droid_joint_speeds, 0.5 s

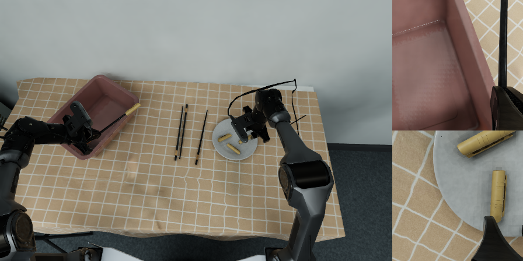R joints 7 125 -100 0 72 -107, 423 -241 53, -4 0 -100, 90 43 -3, 31. L joints 18 96 -69 -36 59 85, 376 291 145, 34 -41 -85, -80 -60 -3, 5. Camera 66 -38 874, 41 0 -91, 0 -100 0

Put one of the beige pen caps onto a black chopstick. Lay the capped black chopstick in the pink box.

[0.00, 0.00, 0.00, 0.00, 0.00, 0.00, 0.70, 0.19, 0.43, -0.61, 0.07, 0.15, 0.05, 1.00]
